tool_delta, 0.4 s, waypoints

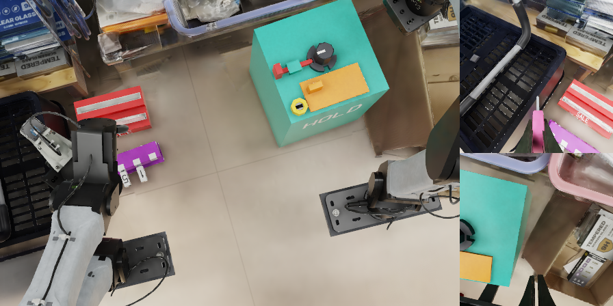R 286 835 378, -8 99 12, 83 0 55, 5. L -307 927 157, -62 68 39, 61 11 78, 9. Camera 1157, 0 99 17, 100 0 0

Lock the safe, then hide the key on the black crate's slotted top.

R500500500500500500499 L503452543523505470491
